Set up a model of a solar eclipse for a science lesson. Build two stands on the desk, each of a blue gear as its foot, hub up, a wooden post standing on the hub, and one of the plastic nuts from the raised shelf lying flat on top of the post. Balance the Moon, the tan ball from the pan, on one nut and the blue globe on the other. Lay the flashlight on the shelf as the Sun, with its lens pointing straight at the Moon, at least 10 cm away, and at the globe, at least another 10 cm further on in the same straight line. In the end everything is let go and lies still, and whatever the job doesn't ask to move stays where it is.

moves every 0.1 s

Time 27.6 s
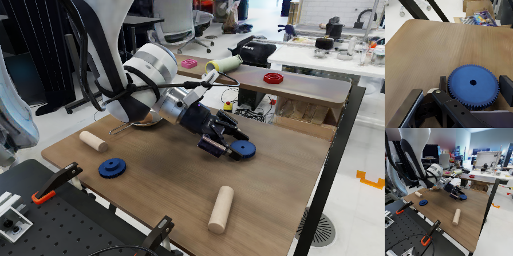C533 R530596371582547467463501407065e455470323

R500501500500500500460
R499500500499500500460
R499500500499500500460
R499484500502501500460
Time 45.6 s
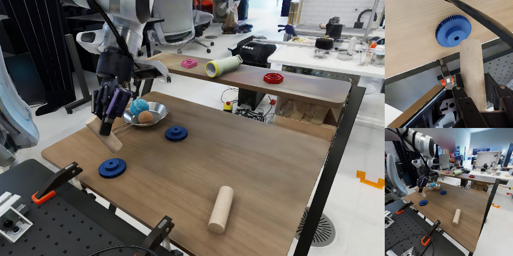C533 R448575362477576439571471436029e471463301

R499492496493482528490
R498497498493482529490
R498501499493482529490
R498506500494485524490
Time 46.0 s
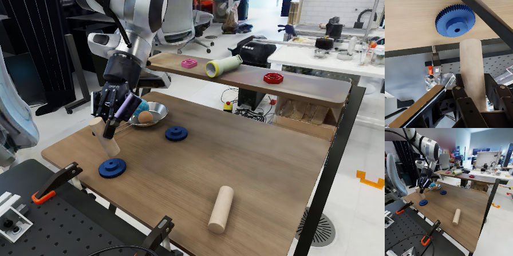C533 R449576359473567431586485451029e473471304

R498508502495489519490
R498508503496492515490
R500506503497493512490
R502505502498493510490
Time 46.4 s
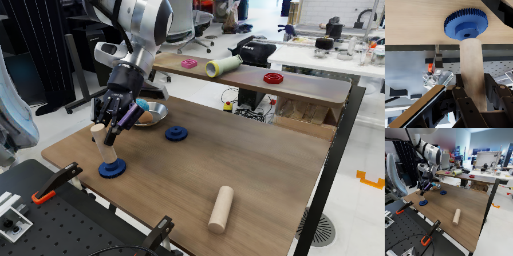C533 R448580359470562427590493457029e473478307

R503504502498493509490
R503504501498493509490e500521508
R502502501498494508490e501521506
R501499502498495507490
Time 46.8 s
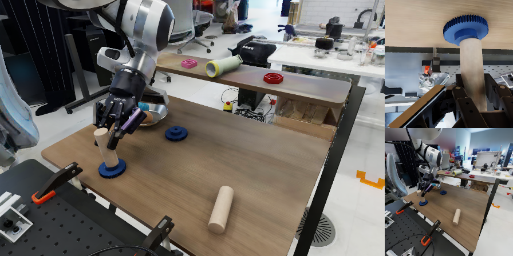C533 R449582359471560425592495460029e473481308

R499497502499497507490
R499497502499497506490
R499497502500498506490
R499497502500498506490
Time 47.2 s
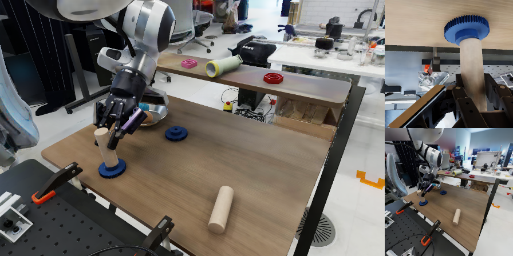C533 R449582359470559425592497461029e474483309

R499497502499498505490
R499497501499498503490
R499497501
R499498501
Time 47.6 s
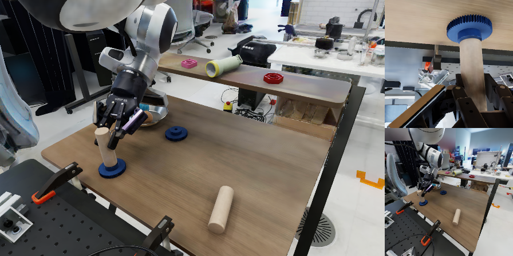C533 R449582359469558424593500463029e474485309

R500498501
hold
hold
hold
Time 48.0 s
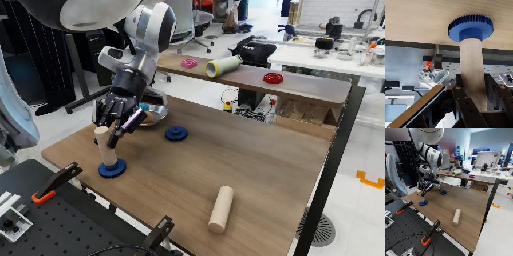C533 R448582360470558424593500463029e473485310

R501499498
R501499498
R501499498
R501499498500501500534
R501499498500501500534
R501499498500501500534
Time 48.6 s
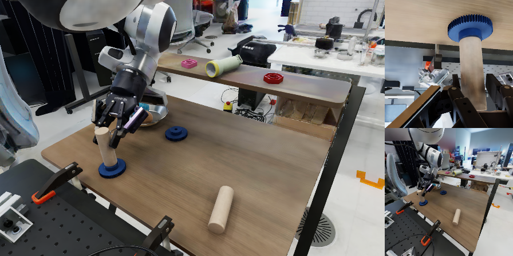C533 R449582360470558424593500463042e473485310

R501499498500500500526
R504486509500500499517
R508472520500500499508
R510463528498505493500e487496515
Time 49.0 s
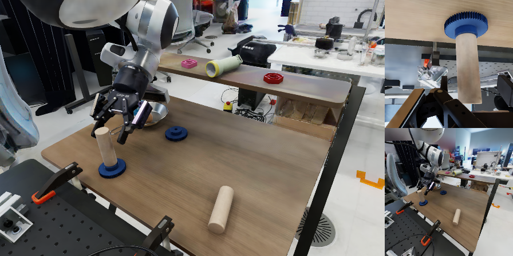C533 R451578361470557424593499462064e473484310

R510458534496510487500e482494520
R510464530494513483500
R510472524492515481500
R515484513491516480500
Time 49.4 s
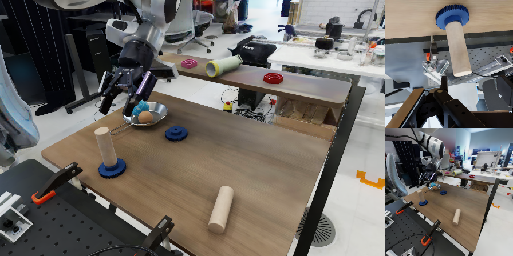C533 R455567369471559425587483454064e469481314

R521493503491518479500
R525501495491519478500
R526504490491519478500
R526506488491519478500
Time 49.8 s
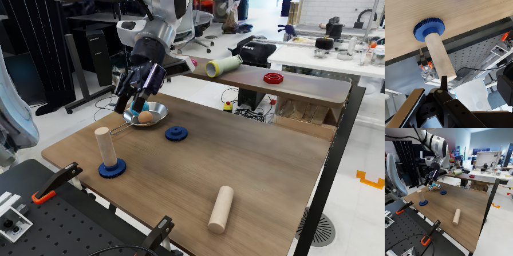C533 R463567368471559424573462443064e468480314

R524507488491519477500
R523508488492519477486
R523508489492519477486
R522509490493519477489
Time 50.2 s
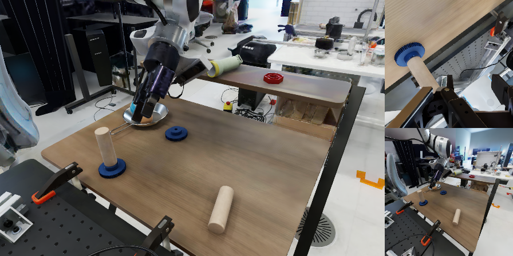C533 R471568363471558424552443437050e469479313

R522509490493519477500
R521509490493518476500
R521509490493518476500e498491499
R520510490493518476500
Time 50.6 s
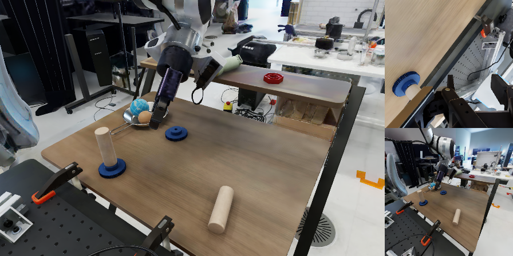C533 R479570359471558424527429435049e470477312

R519510490492518476500
R518509490492518476500
R517510491492518476500
R517510492492518476500
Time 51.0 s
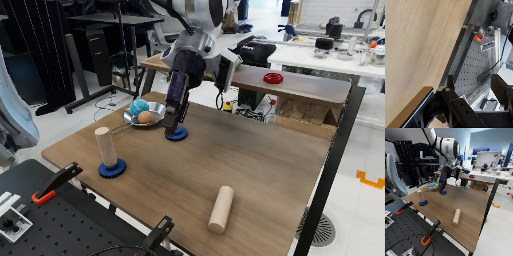C533 R486571355472558424500421439049e470476311

R517510493492517476500
R517510494492517476500
R517510495493517476500
R516510495493518476500
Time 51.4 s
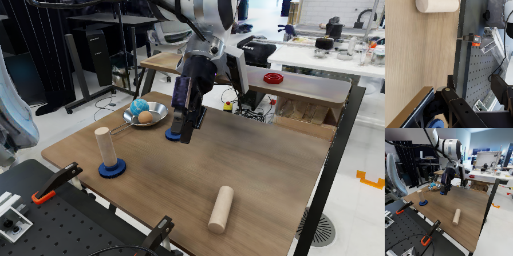C533 R492573351472558424473419448049e470476310

R516509495493518476500
R515509495492518476500
R515510496492518475500
R514510497492518475500
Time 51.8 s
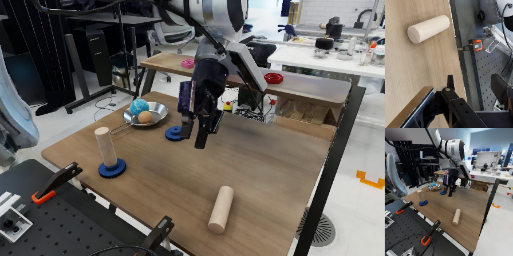C533 R498574348473558423448424461049e470476310

R514511497492518475500
R513511497492518476500
R513511497492518476500
R513511497492518476500
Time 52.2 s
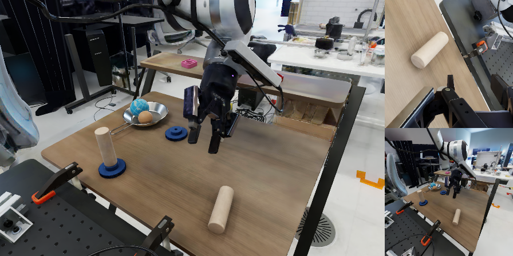C533 R503575345473558423427436477049e470476311

R512511498492518476500e495504508
R511512498492518476500e495505509
R511512498492518475500
R510512498492517475500
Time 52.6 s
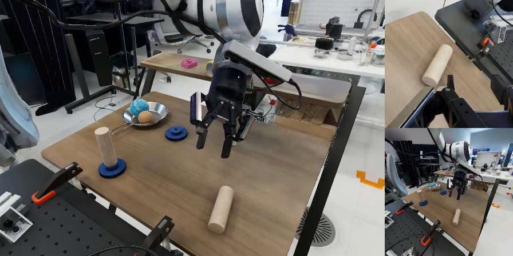C533 R507576343473558423412453495049e469477312

R509513498492517475500
R509513497492518476500
R508514497492518476500
R508517496492518476500
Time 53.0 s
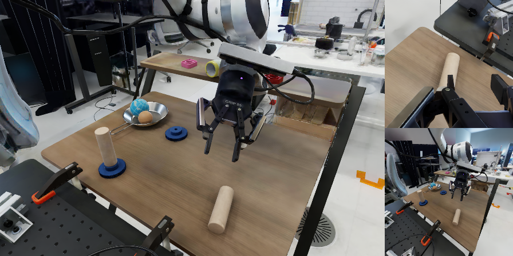C533 R511577341474557422404474513049e469478313

R508520496492518476500
R505523496494514480500
R502525497495511485500
R499525498497508490500
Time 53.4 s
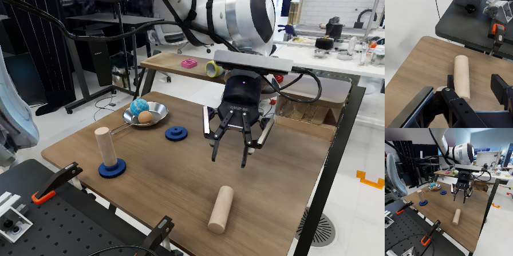C533 R514579338474557422404491526049e469478313

R497524498497506492500
R497524498498505493500
R497523498498504494500
R497522498498504494500
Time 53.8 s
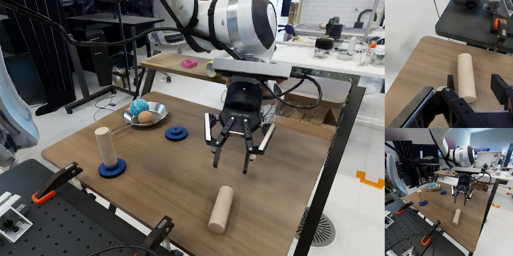C533 R515582337474557423405496529049e469479313

R496520499498504495500
R495518500499503496500
R495516501499502497500
R494515502499502497500
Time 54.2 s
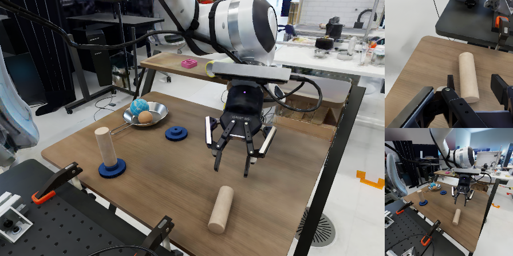C533 R515583336474557422405498531049e469480313

R494514501499502497500
R494514501499502497500
R495513501
R496509500
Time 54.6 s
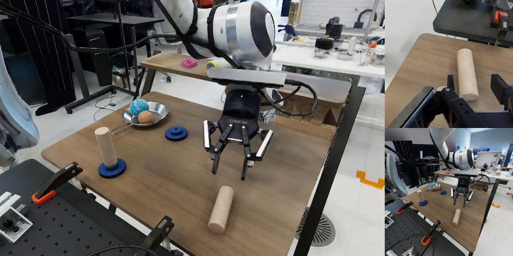C533 R514586337474558423405500532049e469481313

R498505500
hold
R501498500
R501497500
R501497500
R501497500
R501497500
R501497500
R501497500
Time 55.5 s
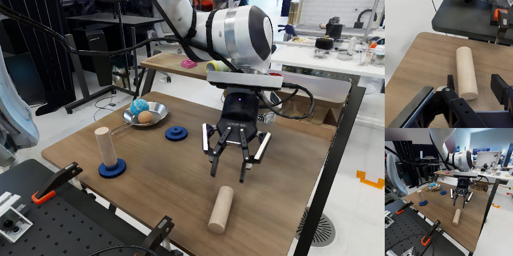C533 R513587337474557422405501532049e469482314

hold
hold
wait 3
R496512490
R493524481
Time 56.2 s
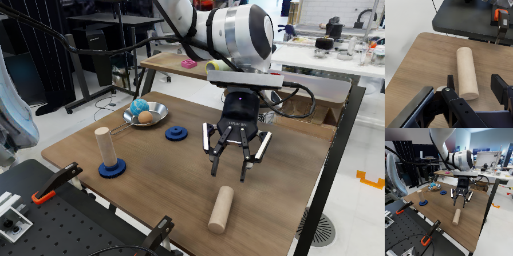C533 R513587336474558423405501532049e469482313

R492528478
R492528477
R492525480
R495517487
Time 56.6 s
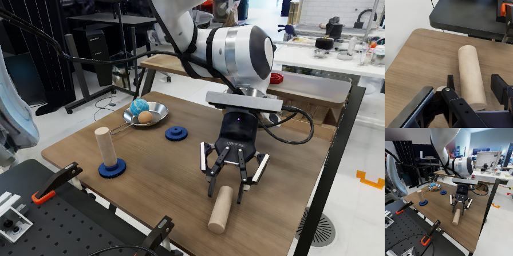C533 R511595330472557423406499533049e471482311

R497510493
R499504497
hold
hold
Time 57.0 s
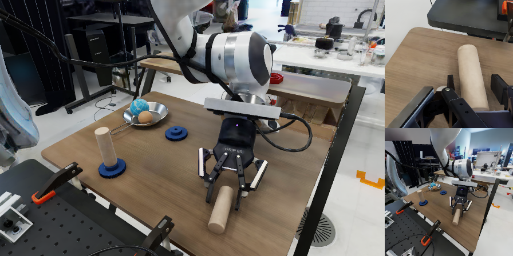C533 R510597329472557423406499533049e471482311

hold
R501500499500498499460
R501500499500499499460
R501500500500499500460
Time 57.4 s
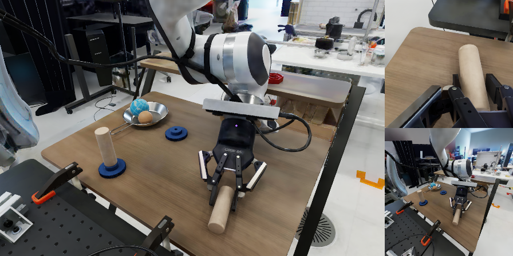C533 R511597328474558423405500532033e471481311

R500500500500499500463
R500500501500500500470
R500500500500500500470
R500483500501500500470
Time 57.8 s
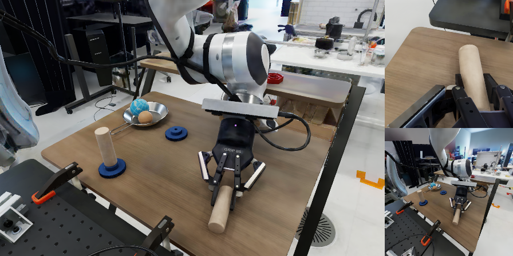C533 R511597329474558422405500532029e471480311

R500466500502500500490
R498459506507500499490
R495458511511499498490
R488466522516499497490
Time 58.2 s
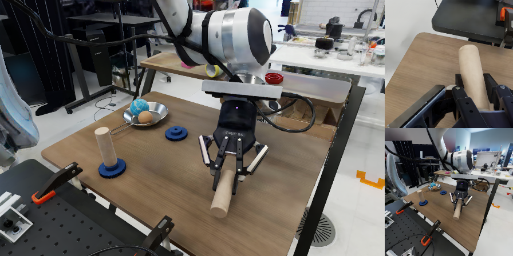C533 R512588332477564426405500531029e470471308

R481475530519498497490
R479484527516499498490
R477489530517500498490
R477491533519500497490
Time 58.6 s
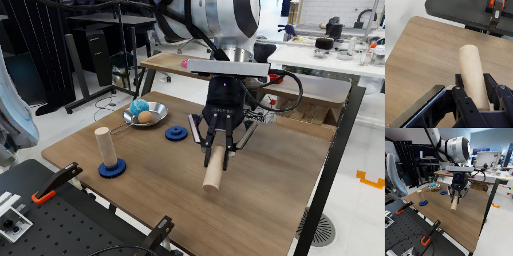C533 R508583342482577438404499527029e467459304

R480494529517501498490e486470489
R480491531518500498490
R481489534520500497490
R484491528517500498490
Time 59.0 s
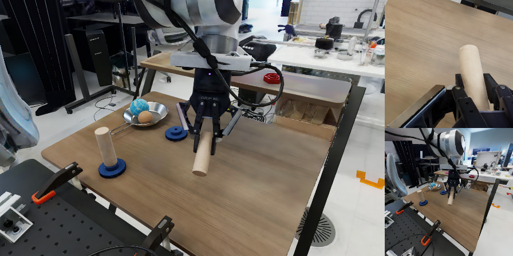C533 R503582353487587453403498525029e463451300

R483489529519500498490
R483489533521500497490
R483489538524500497490
R482487539525499496490
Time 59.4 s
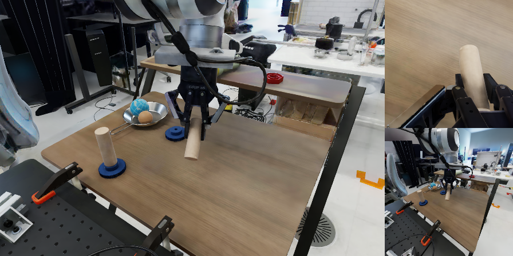C533 R498580364491596473402497522029e460445296

R483486538526499496490
R484486536526499496490
R485487534526499496490
R487487533526498495490
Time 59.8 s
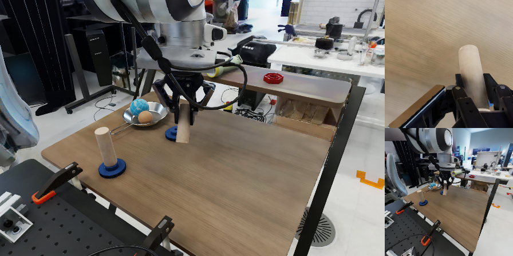C533 R492577376497600500402497519029e457439292

R489487531526498495490
R491487530526498495490
R494489529526497495490
R496491528526497494490
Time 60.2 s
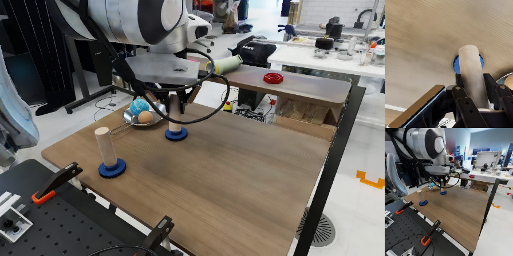C533 R487575386501596528402497517029e456437289

R498497527525496493490
R501502525524496493490
R504506519517497495490
R507513516512498496490
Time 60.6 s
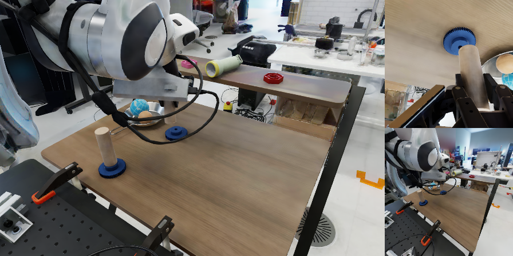C533 R483574391505587549401497514029e457439291

R510516514508498496490
R512516513505498496490
R512516512504498496490
R513515511503498497490
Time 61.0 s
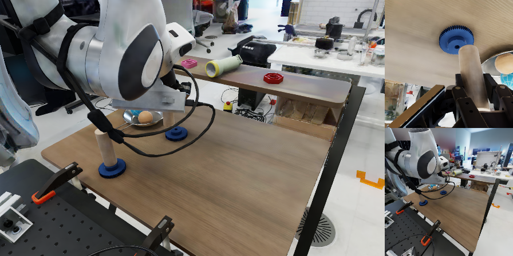C533 R482577393505584554401497514029e459442294

R515515511503498496490
R516516511503498496490
R516515511503499496490
R516513511502499497490
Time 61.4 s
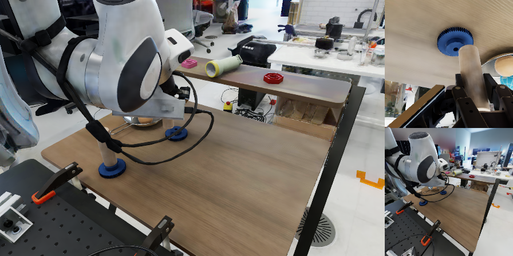C533 R481579393505582556401497513029e460444296

R517511511501499497490
R518508511501499497490
R519507511500499496490
R519507510500499496490
